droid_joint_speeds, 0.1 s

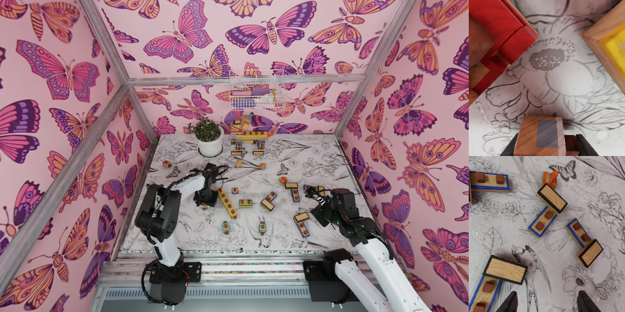R joints 10 37 35 -47 0 -33, 214 -267 148, 64 11 -76, 55 -75 35, 49. L joints -22 102 63 -50 -1 -8, 284 195 22, 0 0 -100, -23 -97 0, 42. Camera -121 59 908, 62 1 -79, -1 -100 -2

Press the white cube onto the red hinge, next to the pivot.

[0.18, 0.27, 0.22, -0.11, 0.12, 0.58, 0.45, -0.03, -0.09, 0.14, -0.32, 0.04, -0.03, 1.00]
